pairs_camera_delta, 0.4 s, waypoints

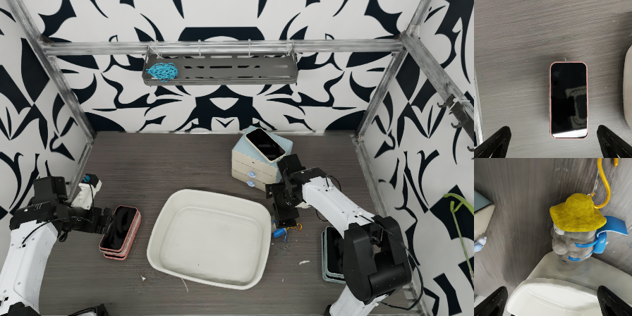R 114 167 900, -30 47 83, 19 88 -43, 89. L -406 170 821, 5 18 98, 99 14 -8, 90. Camera 910, 0 -62 -78

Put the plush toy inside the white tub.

R: position x=+6 y=+43 z=+42 rotation rx=-10.8 ry=+3.2 rz=-1.2 grip=+1 | L: position x=+0 y=+0 z=+0 rotation rx=-0.1 ry=+0.0 rz=+0.0
